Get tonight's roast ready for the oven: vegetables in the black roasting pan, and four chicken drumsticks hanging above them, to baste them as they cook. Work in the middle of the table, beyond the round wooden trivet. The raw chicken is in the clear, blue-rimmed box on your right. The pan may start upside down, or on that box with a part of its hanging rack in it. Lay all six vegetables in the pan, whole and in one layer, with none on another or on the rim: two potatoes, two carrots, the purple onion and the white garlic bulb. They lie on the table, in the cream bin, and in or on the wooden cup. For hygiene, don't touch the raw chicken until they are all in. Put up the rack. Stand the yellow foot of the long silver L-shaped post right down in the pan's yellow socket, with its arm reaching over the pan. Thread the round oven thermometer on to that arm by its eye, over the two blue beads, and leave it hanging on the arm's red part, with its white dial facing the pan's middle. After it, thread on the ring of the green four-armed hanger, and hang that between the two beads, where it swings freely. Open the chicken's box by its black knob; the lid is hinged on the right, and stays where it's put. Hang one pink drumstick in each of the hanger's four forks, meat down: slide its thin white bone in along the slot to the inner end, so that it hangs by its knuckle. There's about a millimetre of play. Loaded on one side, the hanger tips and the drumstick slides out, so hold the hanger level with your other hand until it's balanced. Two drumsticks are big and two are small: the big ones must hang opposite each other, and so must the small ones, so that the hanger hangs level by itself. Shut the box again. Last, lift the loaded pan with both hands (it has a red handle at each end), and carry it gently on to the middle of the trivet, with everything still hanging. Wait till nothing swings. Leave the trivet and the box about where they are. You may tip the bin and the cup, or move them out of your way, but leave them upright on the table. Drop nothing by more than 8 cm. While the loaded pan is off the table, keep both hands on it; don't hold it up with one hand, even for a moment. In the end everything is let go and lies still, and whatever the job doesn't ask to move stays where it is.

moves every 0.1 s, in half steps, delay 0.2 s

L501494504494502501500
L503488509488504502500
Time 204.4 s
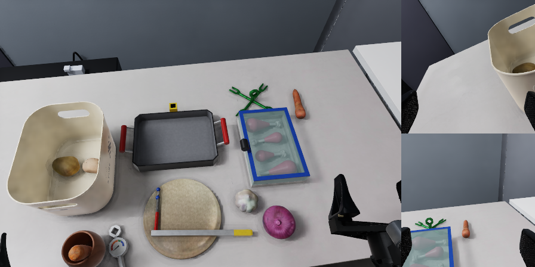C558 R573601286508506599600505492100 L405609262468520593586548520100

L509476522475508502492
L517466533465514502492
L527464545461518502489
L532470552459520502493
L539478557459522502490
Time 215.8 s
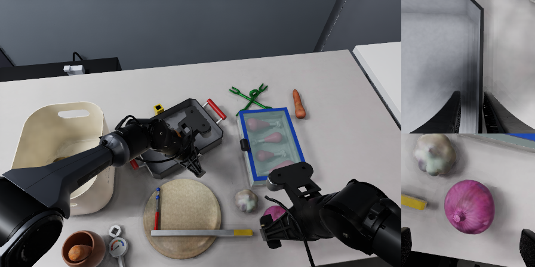C558 R547633278496598517596499528100 L497652328538588529559501419020

hold
hold
hold
hold
hold
hold
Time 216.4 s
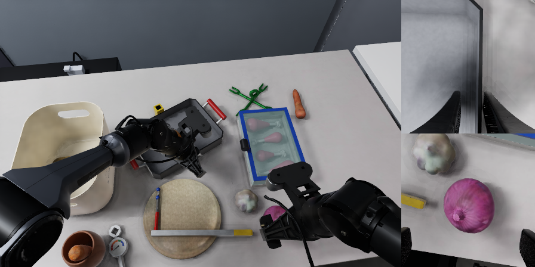C558 R547633278497599516596498528100 L497652328538588529559501419020

R500512502500504500500 L491482492
R499524506498506500500 L484466487
R498546512500512500494 L476456484
R500558514500516500494 L474460484
R502560514500518500490 L474470486
R504542511502512500493 L479486491
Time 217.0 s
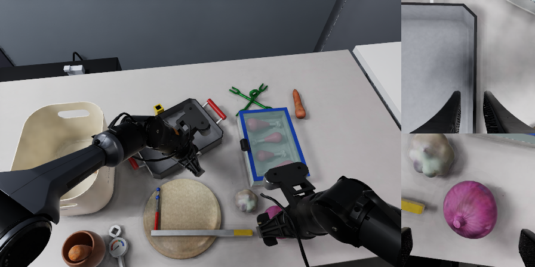C558 R546639279498599513597499523096 L496645326539587530558502419020

R505534509504506501493 L483498495
R505532507 L486504496
R505532507502502498500 L488504498
R505528505 L488504498
R508524503500502498500 L490504498
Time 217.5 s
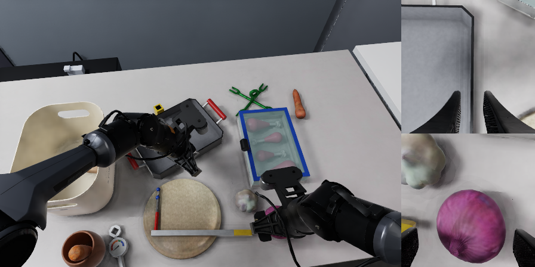C558 R546646280499599514598499517087 L494643325539587529558502419020

R508520501 L492504501
R506520501 L496502499
R506520501
R506520501
R506514499
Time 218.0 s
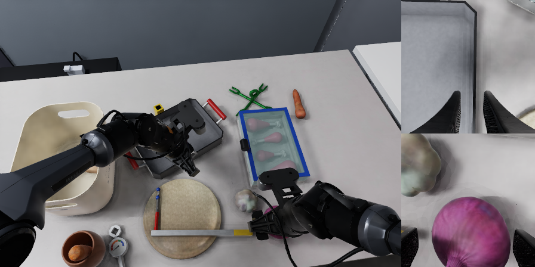C558 R546650281499599513599498516087 L493643325538588529559501419020

R508508499
R509506497502500498494
R509506497502500498494
R507504497502500500488
R505504497500498500488
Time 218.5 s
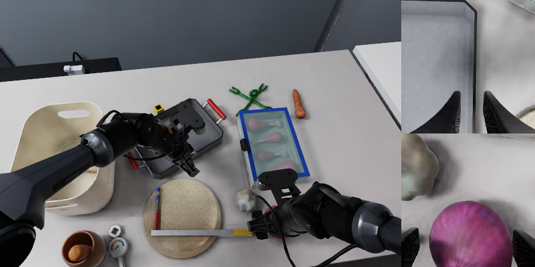C558 R546651282500599514599498515084 L493644325538588529559501419020

R505504497500498500488
R502502498500500500488
R502500498500500500488
R500500500500500500488
R500500500500500500488
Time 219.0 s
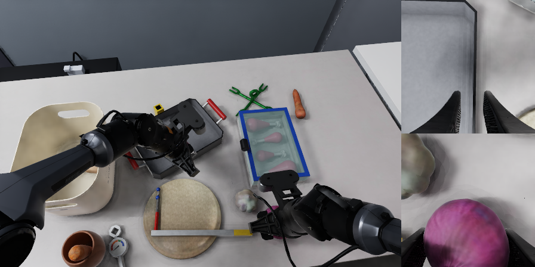C558 R546652281500599514599498516067 L493644325538588529559501419020

R500500500500500500488
R500500500500500500494
R500500500500500500494
R500500500500500500494
R500500500500500500504
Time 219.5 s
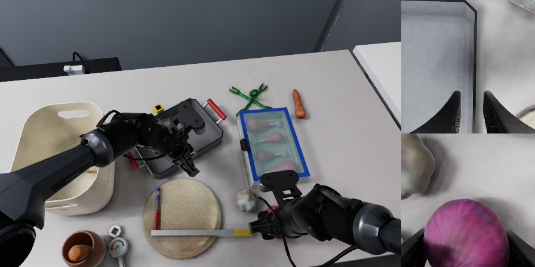C558 R546652281500599514599498516065 L493644325538588529559501419020

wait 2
R500480500 L486486498500496498500
R500460500 L474472496500492498500
R482436525504508499500 L447444489503484496500
R461420551506516499500 L425422486505478497500
R447426566510520500500 L422424481507476497500
R446438568510520500500 L431434479507478497500
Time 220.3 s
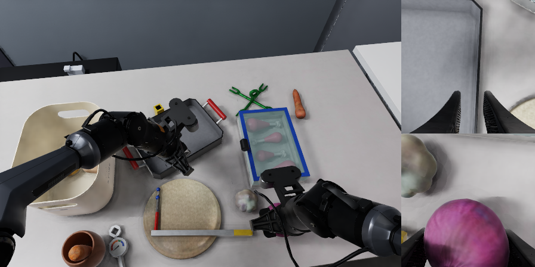C558 R545645284501599514599497512065 L486636323537587532564501424020

R451452565507520497500 L437446478505480497500
R464466547505516497500 L456464483503484496500
R462470549503512496500 L455464481505484497500
R457470554503510496500 L449462476505482497500
R449466565503510496500 L442456472505480497500
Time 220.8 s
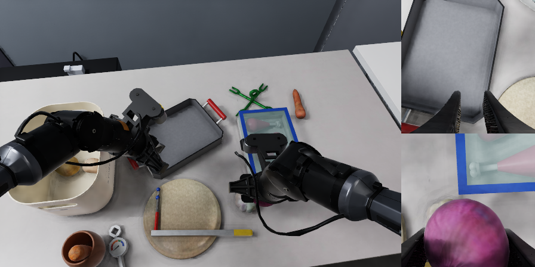C558 R535636296503598520600497501065 L473624318534585540574502433020

R460472550502508498500 L456466483505484497500
R460478550 L453470478505484497500
R455484555 L448472469505482497500
R445482566 L440468460507480495500
R456484550 L454474472507484497500
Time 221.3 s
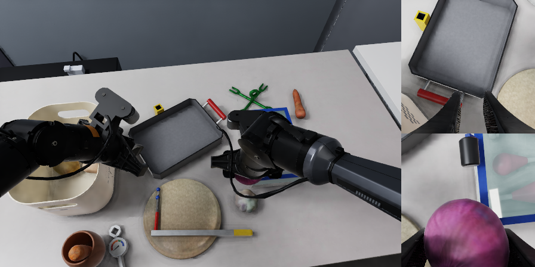C558 R526632308505598521600496496065 L463617311530583546582502443020

R456490548498500502500 L457478475505486497500
R451494553496498501500 L455478475504486499500
R443496564493496503500 L449478467504486499500
R458494548 L460484473504490499500
R460498548 L465492478502496502500
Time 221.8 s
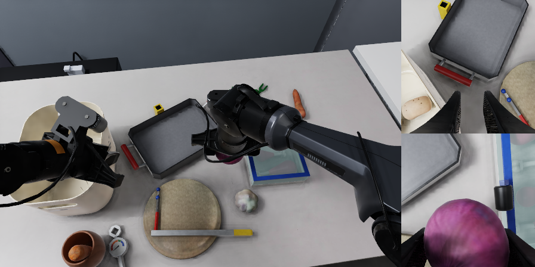C558 R517631319505598520600496497065 L454611305527581552588502452020

R455504554495498503500 L468496483499500504500
R447508564495496503500 L465496480497504506500
R462504549495496503500 L474498486499504506500
R465516543495496503500 L479500493495514507500
R464530545495496503500 L480502499492522511500
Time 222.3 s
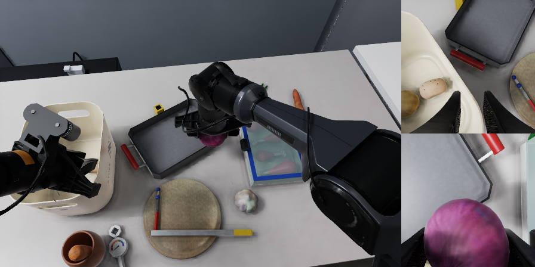C558 R508634332503598518600497499065 L444609300522582553589505454020

R467530539495496503500 L483502503492524511500
R478546525 L482504509490528515500
R483558516 L480506513487534518500
R489542508 L488506512490526513500
R489534508 L486508512490530515500
